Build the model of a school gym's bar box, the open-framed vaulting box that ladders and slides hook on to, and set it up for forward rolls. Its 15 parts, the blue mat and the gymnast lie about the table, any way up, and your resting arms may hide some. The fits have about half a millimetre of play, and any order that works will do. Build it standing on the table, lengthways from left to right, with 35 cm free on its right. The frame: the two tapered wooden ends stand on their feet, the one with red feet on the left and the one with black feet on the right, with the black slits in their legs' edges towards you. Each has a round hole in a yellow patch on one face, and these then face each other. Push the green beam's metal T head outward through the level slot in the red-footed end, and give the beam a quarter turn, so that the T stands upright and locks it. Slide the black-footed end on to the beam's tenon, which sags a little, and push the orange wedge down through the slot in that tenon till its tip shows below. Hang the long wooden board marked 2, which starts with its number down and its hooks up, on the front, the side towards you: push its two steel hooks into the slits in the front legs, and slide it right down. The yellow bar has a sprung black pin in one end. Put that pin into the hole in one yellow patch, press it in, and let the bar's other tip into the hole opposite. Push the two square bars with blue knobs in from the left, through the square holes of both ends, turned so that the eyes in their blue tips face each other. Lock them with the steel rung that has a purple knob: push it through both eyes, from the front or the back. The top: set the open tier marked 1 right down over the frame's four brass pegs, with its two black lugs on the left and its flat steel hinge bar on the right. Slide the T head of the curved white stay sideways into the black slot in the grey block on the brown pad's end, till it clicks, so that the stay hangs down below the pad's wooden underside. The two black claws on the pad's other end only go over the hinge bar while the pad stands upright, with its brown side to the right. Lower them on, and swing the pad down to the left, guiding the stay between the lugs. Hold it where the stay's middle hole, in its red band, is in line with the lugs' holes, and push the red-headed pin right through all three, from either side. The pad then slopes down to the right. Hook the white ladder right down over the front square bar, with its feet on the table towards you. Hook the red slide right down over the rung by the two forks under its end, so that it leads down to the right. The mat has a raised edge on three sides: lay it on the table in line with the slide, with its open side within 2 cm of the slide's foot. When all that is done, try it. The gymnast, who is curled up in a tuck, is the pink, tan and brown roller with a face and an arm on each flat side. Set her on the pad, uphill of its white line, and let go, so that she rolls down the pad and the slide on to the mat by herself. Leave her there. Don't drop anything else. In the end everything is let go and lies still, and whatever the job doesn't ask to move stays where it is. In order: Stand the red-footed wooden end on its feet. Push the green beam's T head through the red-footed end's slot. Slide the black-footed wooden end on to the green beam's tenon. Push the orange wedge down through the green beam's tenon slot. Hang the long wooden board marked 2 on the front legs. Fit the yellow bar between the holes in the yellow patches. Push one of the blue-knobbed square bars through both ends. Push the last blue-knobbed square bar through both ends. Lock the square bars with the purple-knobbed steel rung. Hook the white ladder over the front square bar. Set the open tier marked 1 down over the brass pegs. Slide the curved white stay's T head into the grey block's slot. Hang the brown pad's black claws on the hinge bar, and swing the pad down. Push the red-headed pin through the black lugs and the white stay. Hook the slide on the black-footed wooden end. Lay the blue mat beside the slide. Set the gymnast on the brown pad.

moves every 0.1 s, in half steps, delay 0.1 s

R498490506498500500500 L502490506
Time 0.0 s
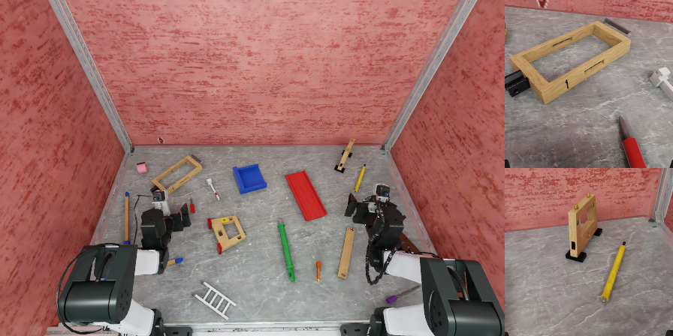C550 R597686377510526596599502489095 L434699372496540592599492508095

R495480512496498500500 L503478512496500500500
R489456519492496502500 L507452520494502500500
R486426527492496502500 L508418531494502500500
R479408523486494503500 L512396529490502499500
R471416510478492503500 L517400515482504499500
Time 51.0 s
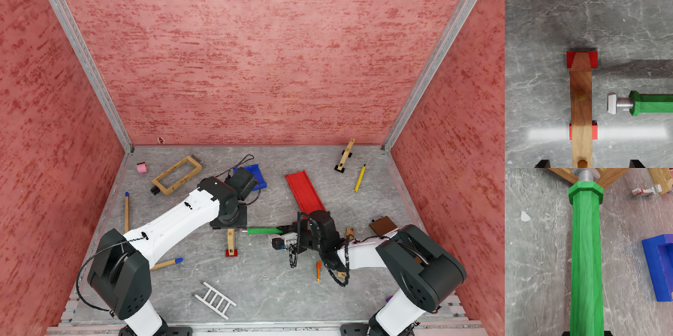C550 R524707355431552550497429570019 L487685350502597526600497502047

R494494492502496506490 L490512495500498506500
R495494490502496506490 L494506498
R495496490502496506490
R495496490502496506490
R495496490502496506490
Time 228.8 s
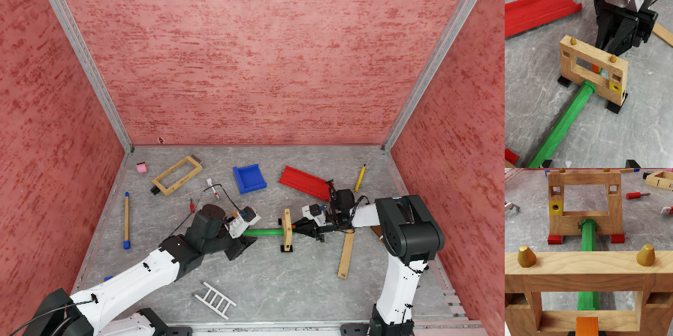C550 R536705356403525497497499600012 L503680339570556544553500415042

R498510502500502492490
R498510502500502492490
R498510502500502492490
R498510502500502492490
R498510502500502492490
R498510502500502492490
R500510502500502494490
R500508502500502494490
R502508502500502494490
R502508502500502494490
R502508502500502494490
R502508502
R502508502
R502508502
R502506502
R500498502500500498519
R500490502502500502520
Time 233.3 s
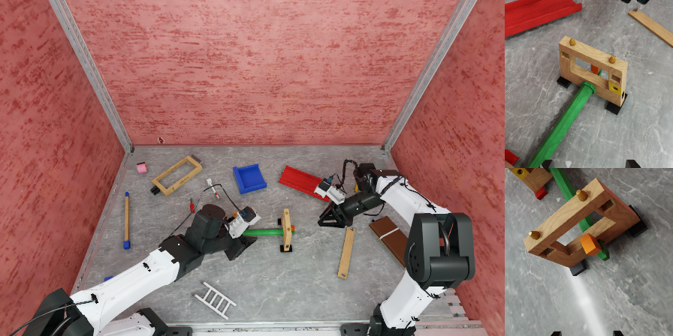C550 R556690354430571494538544581031 L503680339570557544553500415042

R536458498475544475500
R538460500477546475500
R538462502479546477500
R538466500481548477500
R538468500483548477500
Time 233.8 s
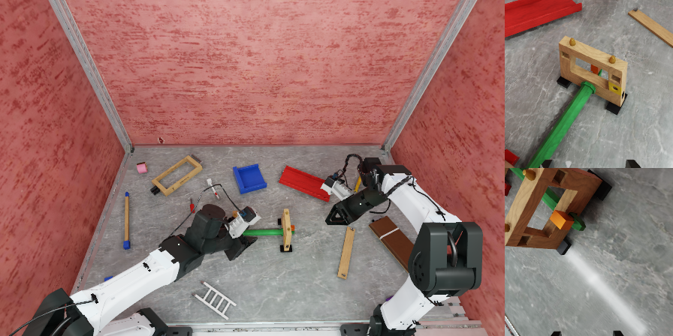C550 R564687353447585496567545559031 L503680339570557544553500415042

R540470502485550477500
R540472504487550477500
R540474506489552477500
R542478508491552477500
R542480508493552478500
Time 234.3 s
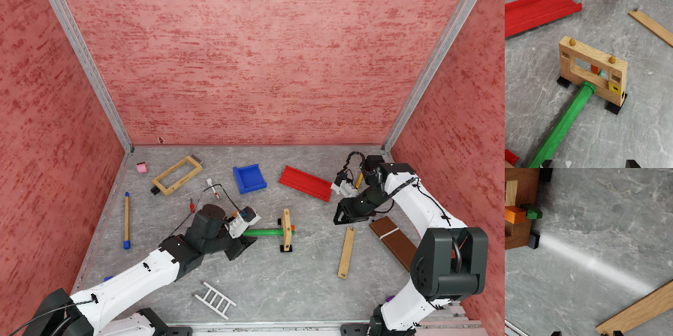C550 R570687352462592497586537535031 L503680339570557544553500415042

R541482510495552478500
R541486512497552478500
R541492512497552478500
R541498512499552478500
R541506514499552478500
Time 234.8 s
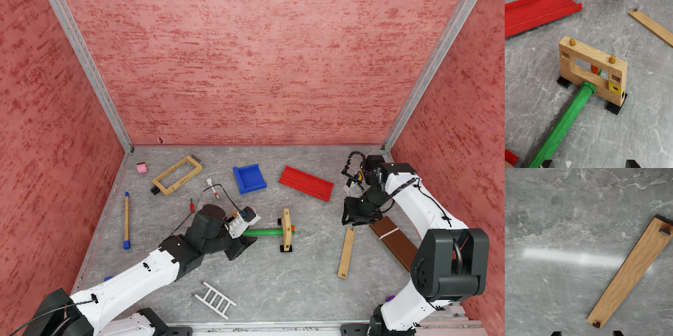C550 R579689352480598498598520503031 L503680339570557544553500415042

R537512514501550480500
R529512512503540484500
R523514511503534488500
R519514513503528490500
R515514513504524492500
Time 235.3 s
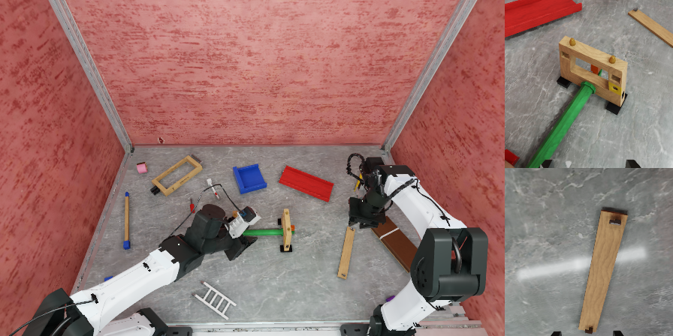C550 R585692352494600498598506479031 L503680339570557544553500415042

R513514511502522494500
R509514511502518496500
R507512510502516498500
R507516510502516498500
R508516508502516498500
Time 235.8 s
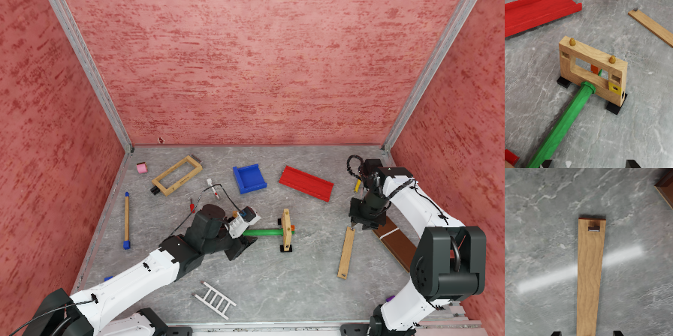C550 R588695353500600498595500469031 L503680339570557544553500415042

R505512510502512500500
R501506510502508500500
R499504510504506502500
R499502510504504502500
R497502510504504504500
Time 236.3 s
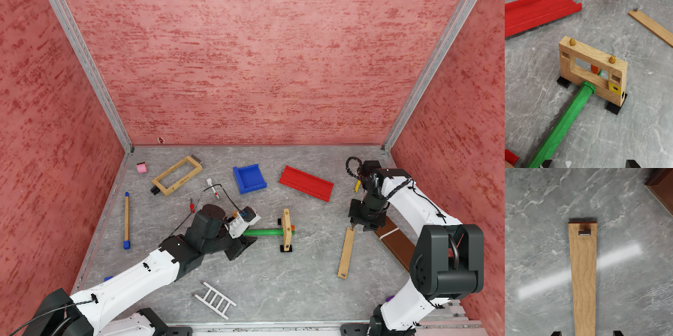C550 R589696352502600497594497465031 L503680339570557544553500415042

R498500508
R498500508
R498500508
R498500508
R498500508
R498500508
R498500506
R498500504
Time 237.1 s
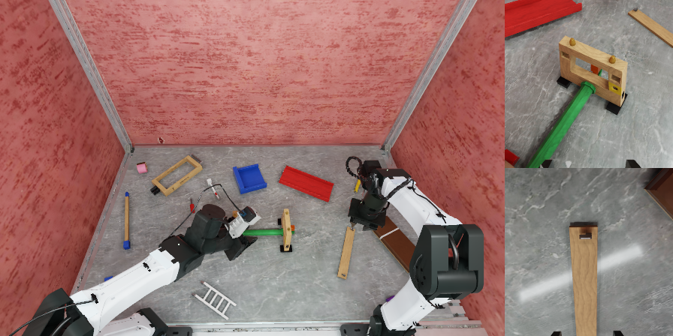C550 R589696353502600499593497464031 L503680339570557544553500415042

R498500502
hold
hold
hold
hold
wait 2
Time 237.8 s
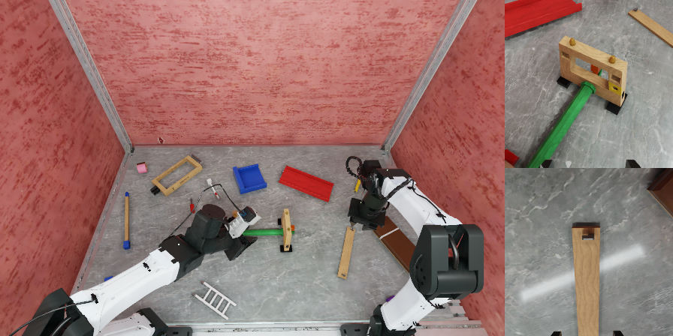C550 R588696354501600499593498464031 L503680339570557544553500415042

hold
hold
hold
R502526502500500500529
R502554504500500500529
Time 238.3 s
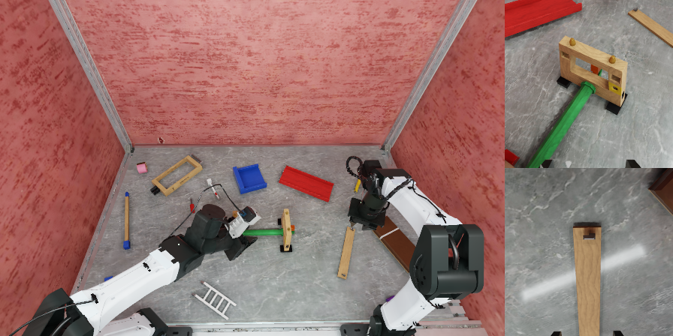C550 R588697354501600499593499464037 L503680339570557544553500415042

R502576506500500500516
R501576510
R501554518
R501542520508498500500
R501534518506498500500
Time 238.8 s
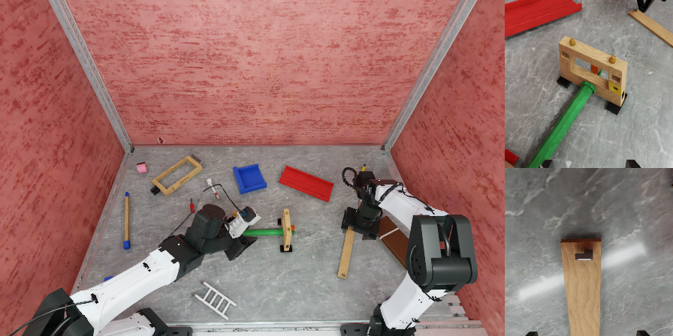C550 R589709353501600496593498463059 L503680339570557544553500415042

R501528512
R500526508
R500522506
R500522504
R500516502
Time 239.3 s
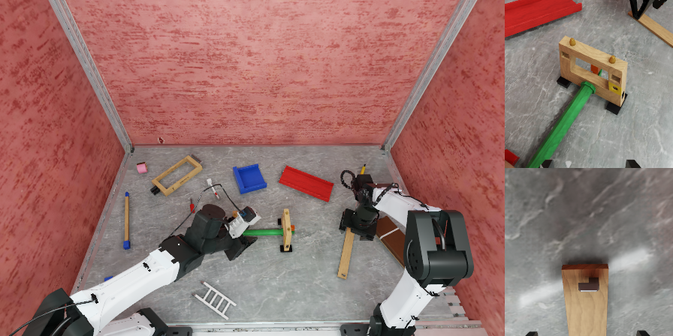C550 R589715354501600498593499463059 L503680339570557544553500415042

R500514502
R500516502
R500520500
R500520498
R500514500
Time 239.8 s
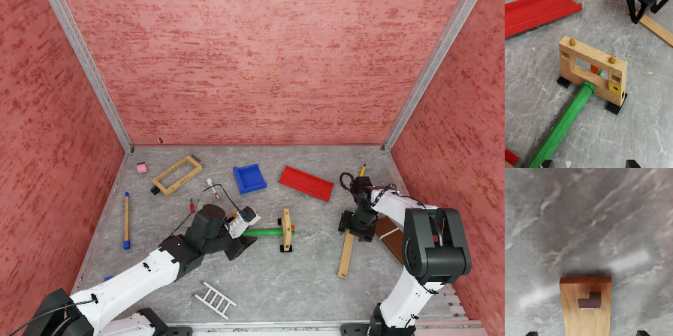C550 R589718354501600498593499463059 L503680339570557544553500415042

R500506502
hold
hold
hold
hold
R500502498500498500460
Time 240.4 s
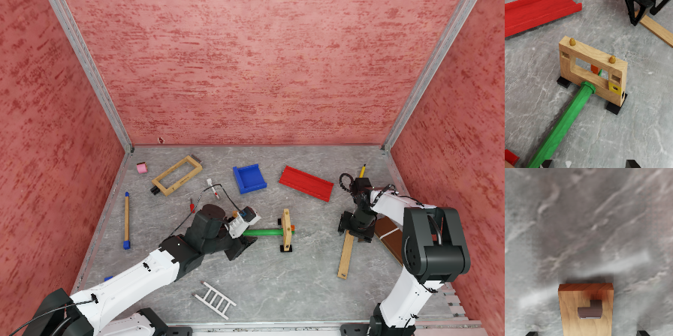C550 R589719355501600499593499463059 L503680339570557544553500415042

R500502498500498500460
R500502498500500500460
R500500498500500500473
R500500498500500500473
R500502498500500500473
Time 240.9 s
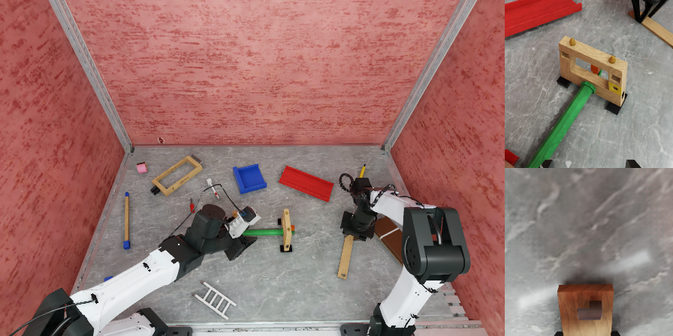C550 R589719355500600499593499463027 L503680339570557544553500415042

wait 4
R500492500 L506500498502502504490
R500484500 L512498499503502510490
R500466500 L524498497509506523494
R500446502 L536494500514508531500
R494416504502506498490 L540490498520510539500
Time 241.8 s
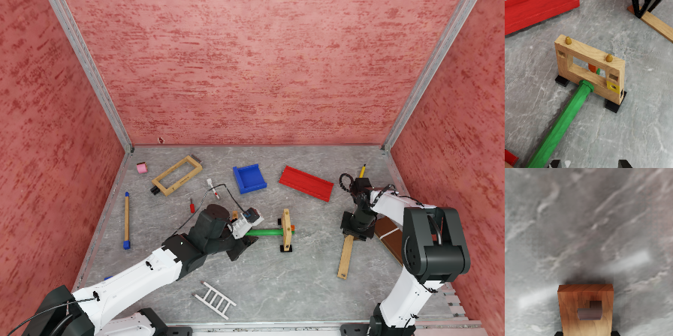C550 R589718354500600498593499463027 L506680338568559543551504414033

R490392507506512498490 L534494496522510543500
R488402507506512498490 L518500499518506537500
R480404493502520500490 L512502497518504539500
R469408478496528502490 L514502495520506543500
R473422476496524502490 L512500497518504535500
